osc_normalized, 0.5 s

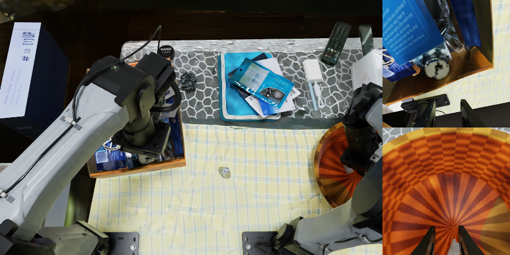R 182 -455 56, -42 -49 -76, -75 66 -1, 31. L 206 93 157, -15 -3 -99, -23 -97 6, 32. Camera 52 -2 719, 35 0 -94, -1 -100 0

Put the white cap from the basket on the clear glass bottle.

[0.001, 0.003, -0.002, 0.000, 0.000, 0.000, 0.31, 0.000, 0.000, 0.000, 0.000, 0.000, 0.000, 0.31]
